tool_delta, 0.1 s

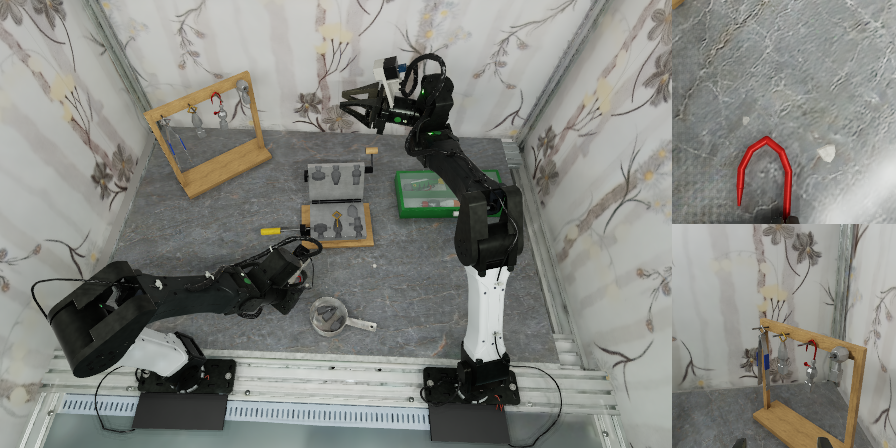R 32 561 656, -98 -9 16, 16 0 99, 31. L -98 888 358, 29 87 39, 79 1 -62, 3. Camera 903, 1 85 53, 100 -1 0

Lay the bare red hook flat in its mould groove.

R500500500500500500499 L498502498498498501497
